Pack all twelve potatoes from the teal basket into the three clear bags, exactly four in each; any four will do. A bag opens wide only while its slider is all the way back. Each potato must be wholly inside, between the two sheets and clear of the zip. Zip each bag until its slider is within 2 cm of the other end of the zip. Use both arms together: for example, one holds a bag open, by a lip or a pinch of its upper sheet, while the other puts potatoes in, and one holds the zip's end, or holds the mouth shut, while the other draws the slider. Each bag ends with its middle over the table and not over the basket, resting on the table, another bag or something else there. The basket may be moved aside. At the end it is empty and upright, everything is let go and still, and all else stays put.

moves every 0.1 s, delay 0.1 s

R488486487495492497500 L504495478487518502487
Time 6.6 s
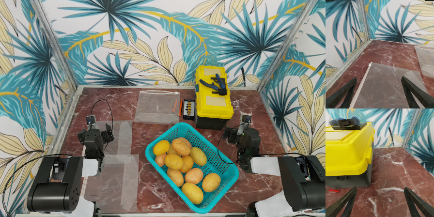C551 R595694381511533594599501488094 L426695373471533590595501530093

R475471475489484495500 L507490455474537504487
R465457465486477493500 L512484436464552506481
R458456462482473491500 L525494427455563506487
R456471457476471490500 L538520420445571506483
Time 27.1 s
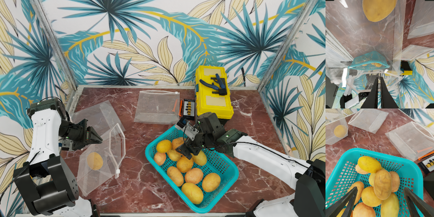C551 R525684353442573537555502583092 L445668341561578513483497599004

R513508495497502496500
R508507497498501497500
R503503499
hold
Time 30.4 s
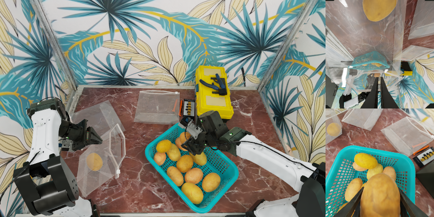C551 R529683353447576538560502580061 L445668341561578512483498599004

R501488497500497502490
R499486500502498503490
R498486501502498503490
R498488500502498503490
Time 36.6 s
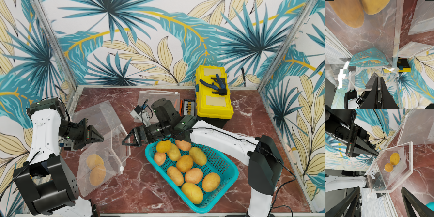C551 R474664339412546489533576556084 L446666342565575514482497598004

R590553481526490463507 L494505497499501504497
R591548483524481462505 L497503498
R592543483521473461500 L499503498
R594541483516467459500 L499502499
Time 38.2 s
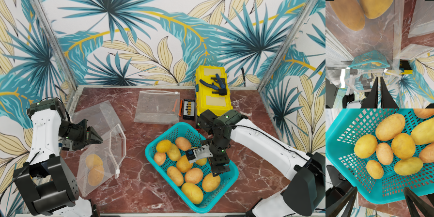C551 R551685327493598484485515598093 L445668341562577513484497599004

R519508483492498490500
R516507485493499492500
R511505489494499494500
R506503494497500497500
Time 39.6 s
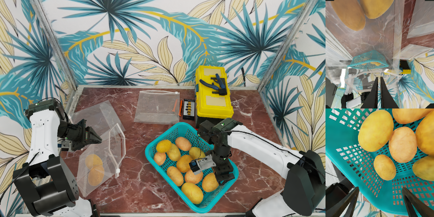C551 R558695319504596474484526595084 L444667341562577515481496598004

R493530506504500503500 L503484502507496494497
R493530505504500504500 L505480503509496492497
R493531504505500504500 L507476503511495491497
R494537500504500503500 L507477503510496492497
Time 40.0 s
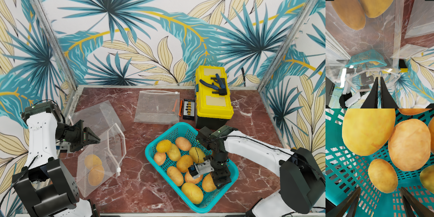C551 R558705319503597475484525595079 L443666341563575520476495597004

R496538497 L508480503509498494497
R498527495 L509482505509500494497
R500516496 L509483505509501494497
R500506497 L509483505509501495497
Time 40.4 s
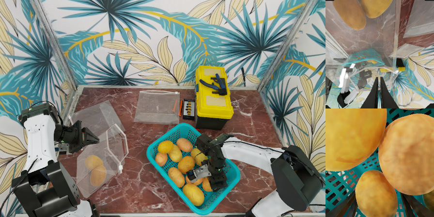C551 R557714318501597478484522596078 L443665340564574522473494596004

R500503497 L509483505509501495497
R500503497500499500470 L508483505508501495497
R500503497500499500470 L507485504507501496497
R498501501501500500483 L505489504505501497497
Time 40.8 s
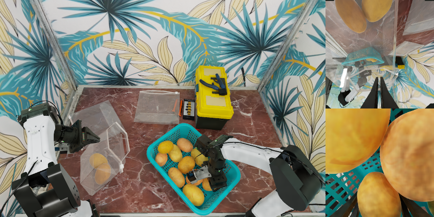C551 R557715318501597477484523596066 L444663341565572525473492596004

R498501501500500500483 L503492503504501498497
R498501501500500500483 L501495502
R498487502 L501497501
R498472504
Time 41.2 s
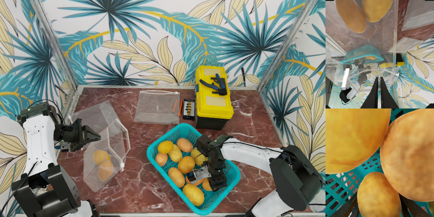C551 R557715318502597477483523596066 L445662341567569527474488596004

R497458506
R496447509
R499455505
R502454501
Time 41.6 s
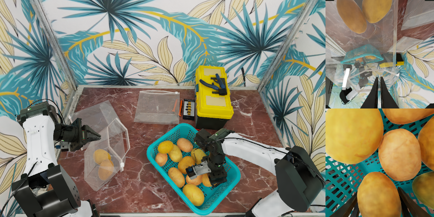C551 R555706320501598478483522596066 L445661341567569527474488596004

R505455499
R503453502
R503462502
R505467499
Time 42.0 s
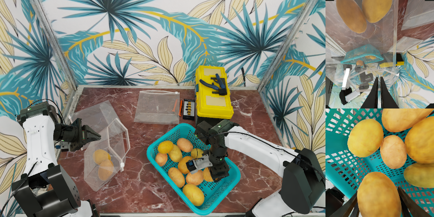C551 R555696322502597477483523596066 L445661341567569527474488596004

R505470498
R503469501
R502471502
R503475501
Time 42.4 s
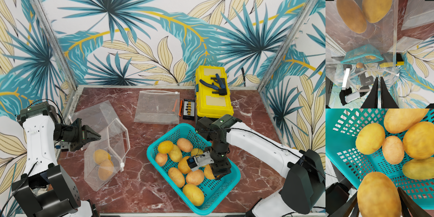C551 R555690322502597477483524596066 L445661341567569527474488596004

R504478500
R503478501
R503478502
R502479502
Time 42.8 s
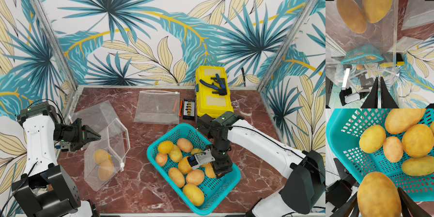C551 R555686322503597476483524596066 L445661341567569527474488596004

R503482502
R503486502
R503488502
R503489502
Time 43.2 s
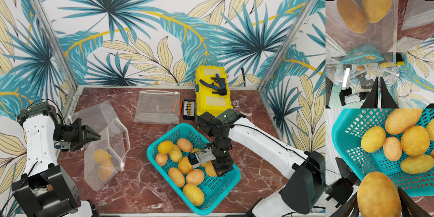C551 R555683322503597476483524596066 L445661341567569527474488596004

R502490502
R502490502
R501491502
R501494501
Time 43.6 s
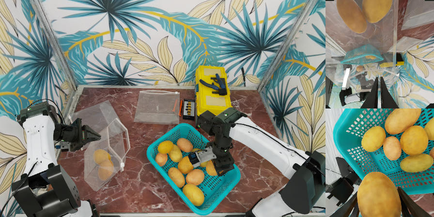C551 R555682322502597477483524596066 L445661341567569527474488596004

R501496500
R501498499
hold
hold
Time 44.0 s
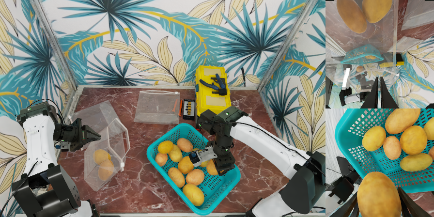C551 R556681322502597476483524596066 L445661341567569527474488596004

hold
hold
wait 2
R477490506499503510490
R454479512497505520490
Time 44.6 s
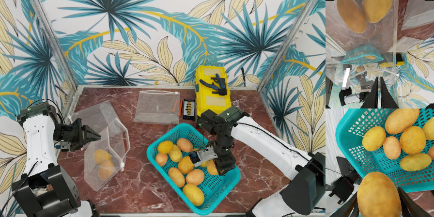C551 R556680322501597477483523596066 L445661341567569527474488596004

R434470516496507529490
R424470515492509532490
R420473513490509533490
R416473515489509534490
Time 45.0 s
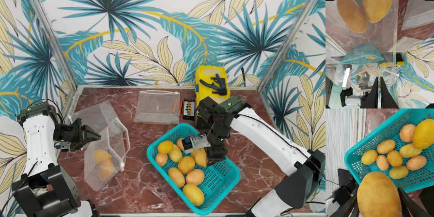C551 R540670329477595479483518597066 L445661341567569527474488596004

R412475515490508533490
R409475516491507532490
R407476517492507531490
R406476519493507531490
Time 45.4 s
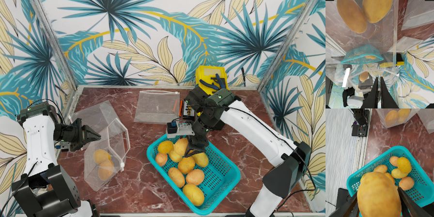C551 R519663334452584476486520597066 L445661341567569527474488596004

R406475521493507531490
R406473522493507531490
R405471523494506532490
R405469523495506532490
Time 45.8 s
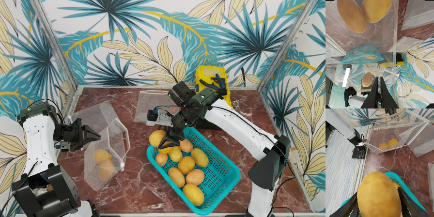C551 R496659340432570477489521597066 L445661341567569527474488596004

R409474520495505531490
R413479517496504529490
R425496510498501523490
R434509505500500518490
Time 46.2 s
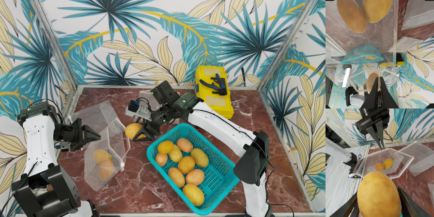C551 R474657345418554480492524597066 L445661341567569527474488596004

R444516502501498514490
R451521502502498512490
R455525504502499511490
R453531503503498510490 L503497501
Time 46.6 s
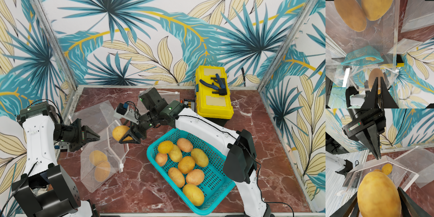C551 R462664346415549480491525596066 L444662341565571527474488596004

R454533503502498508490 L503497501
R455531505503499507490 L502498500
R456527509504500508490
R455526511505501509490 L502499499
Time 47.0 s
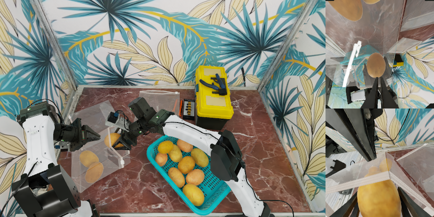C551 R452676345416548476489528595066 L444662342566570528473487595004

R465516512505501509490 L503499497
R474508512505502508490 L505498495498500497497
R481509508505502506490 L508497493497501496497
R483508508505502506490 L508498493497501496497
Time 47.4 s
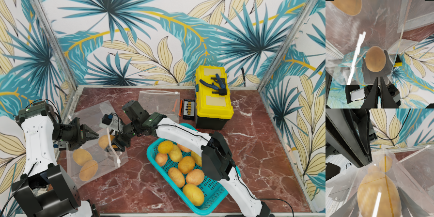C551 R446680346415546476488527595066 L442662343564571530472485595004

R484508508505502506490 L508498494497501497497
R484508508505502506490 L508498494497501497497
R485507508504501506490 L507498494497501497497
R487506508504501505490 L506498494497501497497
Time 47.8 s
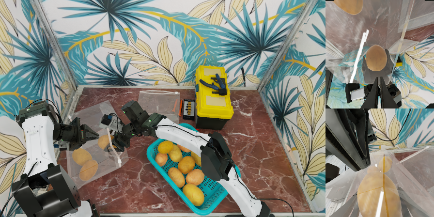C551 R445680346414546477488527596066 L443662343564570530472485595004

R487506508504501505490 L505498494497501497497
R488506507504501505490 L506498494497501497497
R489506507503501505514 L506498494497501497497
R489506507503501505514 L505498494497501497497
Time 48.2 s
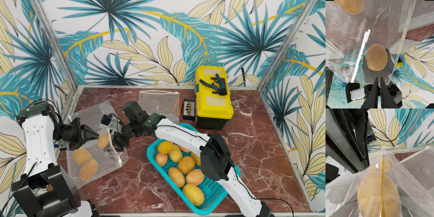C551 R445680346414545477488526596067 L443662343565570530472485595004

R489506507503501505512 L505498494497501497497
R490508508503502504507 L505498494497501497497
R491508508503502504506 L506497494498501497497
R491508508503502504506 L505497494498500497497
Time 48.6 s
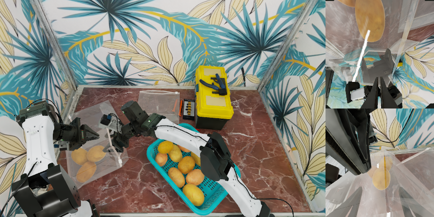C551 R444679346414545476487525596073 L443662343564571529473485595004

R504493508503502504506 L505497494498500497497
R518479507503502504506 L505498494497500497497
R531465505503502503506 L505497494497500497497
R539451505503501504506 L502498497
